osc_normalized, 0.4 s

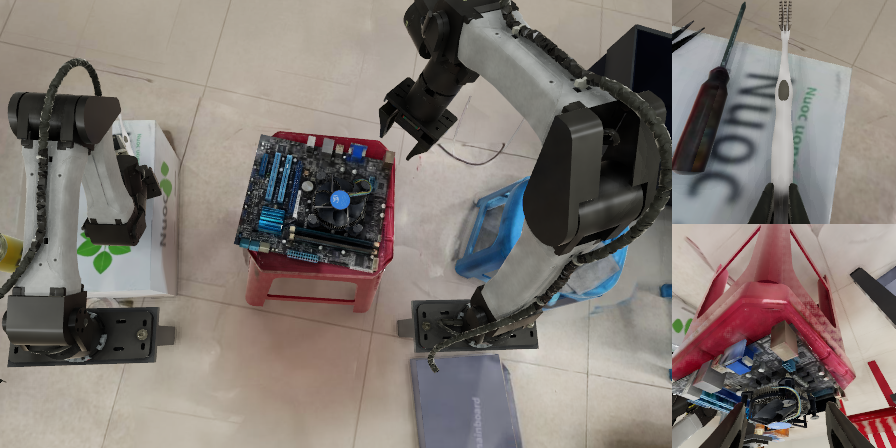R 292 -179 547, -23 21 -95, -69 -72 1, 54. L 352 337 243, 70 22 -68, 30 -95 0, 11. Camera -6 -1 1219, 23 -10 -97, -3 -99 10

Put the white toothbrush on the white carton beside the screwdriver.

[0.000, 0.000, 0.000, 0.000, 0.000, 0.000, -0.19, 0.006, -0.001, 0.005, 0.001, -0.013, -0.004, 0.14]
